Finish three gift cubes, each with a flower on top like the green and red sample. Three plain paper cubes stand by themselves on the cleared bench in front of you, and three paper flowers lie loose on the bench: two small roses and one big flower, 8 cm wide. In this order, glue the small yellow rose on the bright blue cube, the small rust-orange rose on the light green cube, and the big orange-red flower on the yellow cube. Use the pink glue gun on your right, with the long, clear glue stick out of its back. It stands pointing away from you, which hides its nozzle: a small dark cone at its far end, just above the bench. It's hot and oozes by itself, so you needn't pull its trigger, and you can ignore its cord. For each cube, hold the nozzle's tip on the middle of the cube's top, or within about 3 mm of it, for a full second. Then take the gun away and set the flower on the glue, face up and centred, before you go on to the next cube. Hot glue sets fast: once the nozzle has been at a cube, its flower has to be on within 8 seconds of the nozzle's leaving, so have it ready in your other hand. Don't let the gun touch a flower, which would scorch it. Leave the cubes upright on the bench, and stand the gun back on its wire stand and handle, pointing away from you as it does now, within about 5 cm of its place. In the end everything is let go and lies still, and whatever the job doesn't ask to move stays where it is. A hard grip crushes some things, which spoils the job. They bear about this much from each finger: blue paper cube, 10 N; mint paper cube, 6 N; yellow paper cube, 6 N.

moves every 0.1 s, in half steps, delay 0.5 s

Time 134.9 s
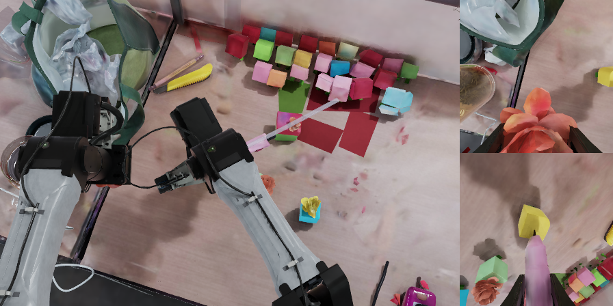C569 R494710329503595532460472587026 L444699324500595531600500500062

R573436514510502505490 L522500531500508500500
R591434504507502504490 L528496546502510499500
R578428502512502505490 L523484543506508500500
R574426503514500506490 L535480540508512500500
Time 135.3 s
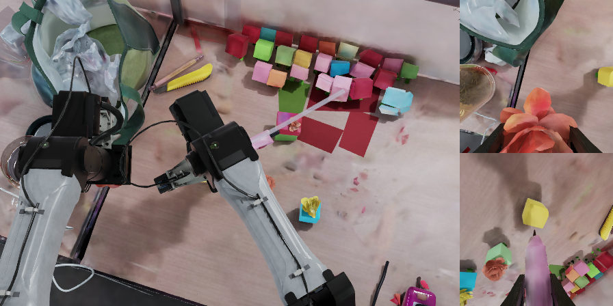C569 R496700328503594533458471586026 L444699324500595531600500500062

R577432500512498507490 L549482540508516500500
R584438496510498505490 L561486545506520500500
R569442500510500505490 L546488534504514501500
R572446504509500503490 L552492520506516500500
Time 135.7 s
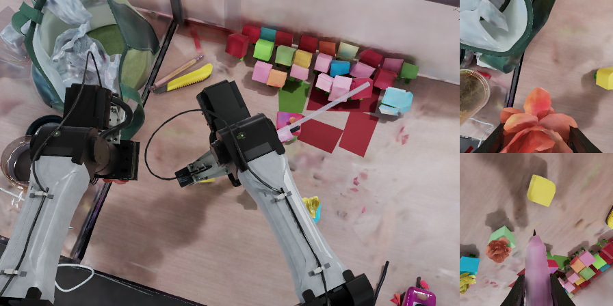C569 R506700329505595530459474588026 L447701327501596528600500496062

R574452505509498503490 L563494509506520498500
R584458502509498503490 L578500502506524498500
R576470511512498505490 L579512500504526499500
R560480520512498505490 L577522498502524499500
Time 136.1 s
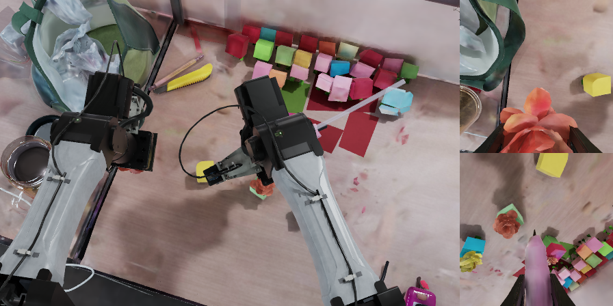C569 R520696328504595530460474588026 L456702333504596528599500486062

R540490522512498505490 L571530494500524500500
R523500520509498503490 L564546491499522502500
R510506518507498504490 L555554490497520503500
R507504517507500504490 L542554488495516504500
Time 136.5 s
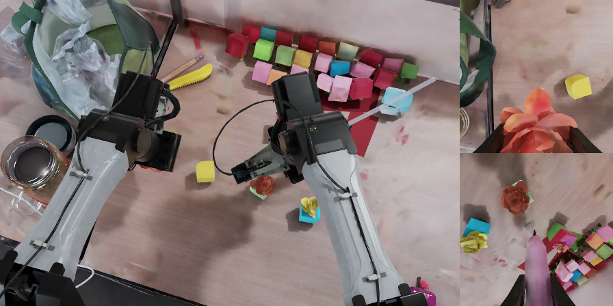C569 R532698329504596529460475588026 L468702334509595530596500474062

R510496512507502502490 L529548492495514504500
R511490507 L519540494497512503500
R511484509505502503490 L513534496499510502500
R512480511507502502490 L509532495497508503500
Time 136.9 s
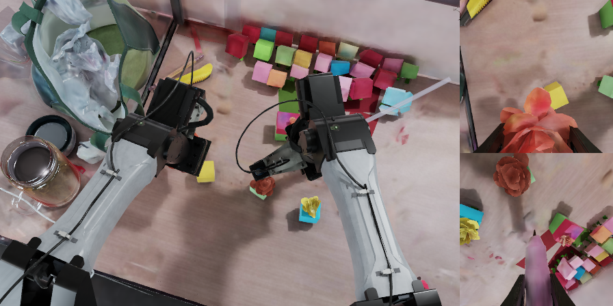C569 R536701332503595531459473587026 L481708334513594531592500462062

R512480511507502502490 L505528494496506501500
R512480511507504502490 L503526497
R511480509507504502490 L502522493
R511480509507504502490 L503522495
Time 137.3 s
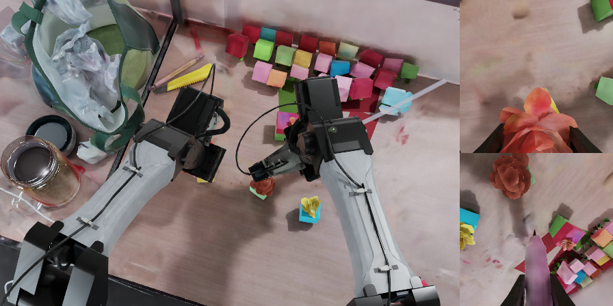C569 R535703332503595531458473587026 L485714334514595529590500457062

R511480509505504503490 L505522494
R511478509507504502490 L504520493
R511478509507504502490 L503518491
R511478509507504502490 L502516493
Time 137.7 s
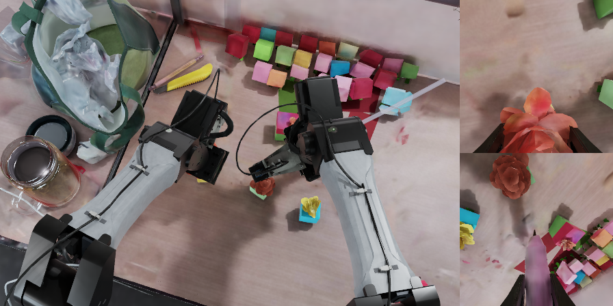C569 R535703332503595531458472586026 L486717334514595529590500457062

R511478509507504502490 L502514493
R511478509507504502490 L500512494
R511478509507504502490 L500510492
R511478509507504502490 L500508494
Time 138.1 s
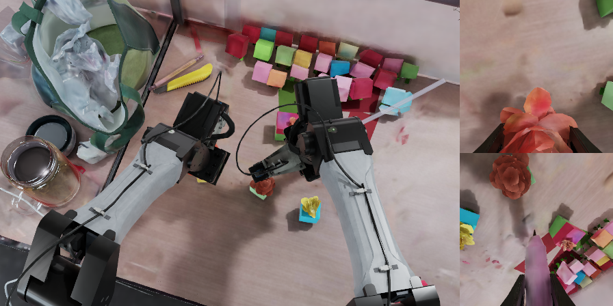C569 R535704332503595531458473586026 L487719334514595529590500456062

R509480510505502503490 L500508494
R507480508505502503490 L500508494
R500480508505500503490 L500508494
R498480507505500503490 L500508494
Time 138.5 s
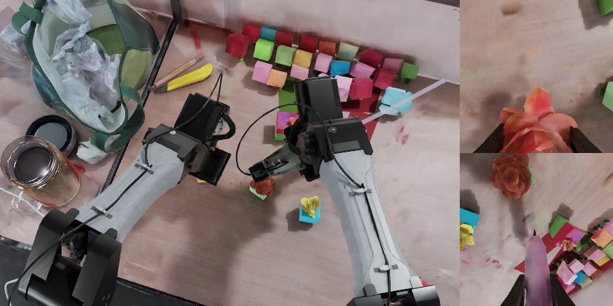C569 R535704332503595531458473587026 L487720334514595529590500456062

R498480507507500502490 L500508494
R498480507507500502490 L501506496
R498480507 L501504496
R499482504 L501504496
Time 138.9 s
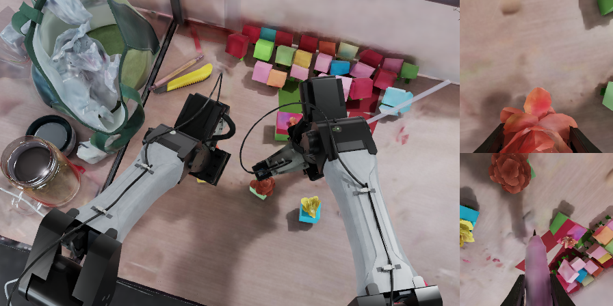C569 R537704332503595531459472587026 L487720334514595529590500456062

R499482504 L501504496
R499482504 L501506496
R499482504 L501504496
R499482504 L501504496
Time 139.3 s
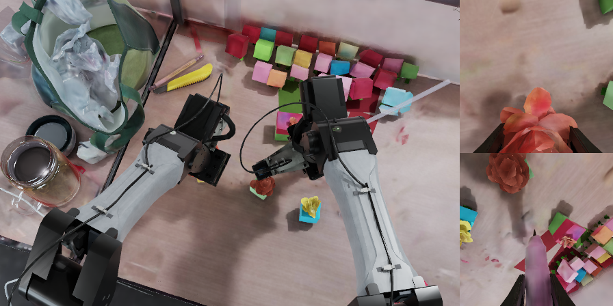C569 R537703333502595532459472587026 L487721334514595529590500456062

R499482504 L501504496
R499482504 L501504496
R499482504 L501504496
R499482504 L501504496
R499482504 L501504496
R499482504 L501504496498500501522
R499482504 L501504496498500501522
R501484502 L499502498500500500511
R501490502 L499494504
R500496500 L498490507
L498488509
